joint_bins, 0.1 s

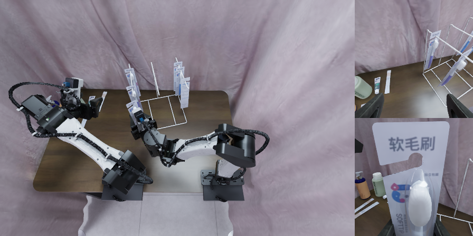R joints 79 89 42 47 47 -1, 202 155 258, 85 53 0, 53 -85 1, 41. L joints 58 58 69 -66 61 52, 232 320 335, 89 -23 -40, -26 -97 -2, 80. Camera -183 -11 907, 50 -1 -87, 0 -100 1

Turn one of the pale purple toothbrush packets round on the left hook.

130 137 138 125 140 129 103 129 129 129 126 129 131 218
